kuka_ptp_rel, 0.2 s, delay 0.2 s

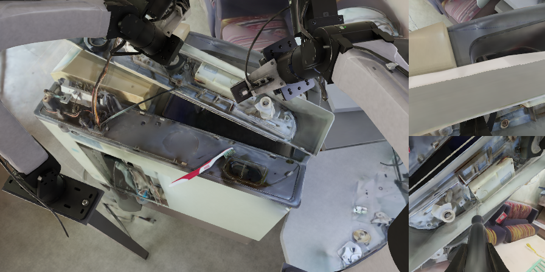R joints 33 98 82 -44 -7 -108, 350 -54 177, 35 38 -86, 51 69 51, 24. L joints -20 93 63 -30 -2 -5, 378 184 113, 48 -12 -87, -26 -97 -1, 0. Camera -76 -77 705, 42 16 -89, 36 -93 0

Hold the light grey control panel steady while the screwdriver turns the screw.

R: PTP_REL {A1 0.11, A2 0.15, A3 0.19, A4 -0.12, A5 0.13, A6 0.04}
R: GRIP(0.0)
L: PTP_REL {A1 0.09, A2 -0.05, A3 -0.05, A4 0.01, A5 0.04, A6 0.08}
L: GRIP(0.5)
